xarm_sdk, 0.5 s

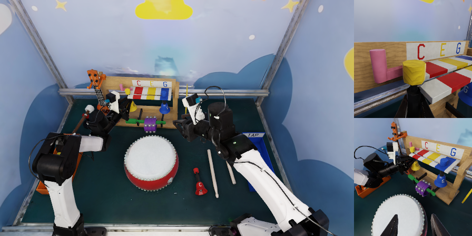R 323 -78 332, 61 71 -35, 70 -69 -17, 44. L 525 153 236, 83 -52 18, -53 -85 0, 16. Camera -130 -60 893, 64 -1 -77, 0 -100 1
right.set_servo_cartesian([322.8, -77.8, 331.8, -154.0, -67.3, 21.4])
right.set_gripper_position(390)
left.set_servo_cartesian([525.1, 152.5, 236.3, 0.2, -79.7, 147.8])
left.set_gripper_position(139)

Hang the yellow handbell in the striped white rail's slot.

right.set_servo_cartesian([322.8, -77.8, 331.7, -154.0, -67.2, 21.4])
left.set_servo_cartesian([523.3, 126.2, 232.6, 0.4, -79.9, 147.7])
left.set_gripper_position(0)
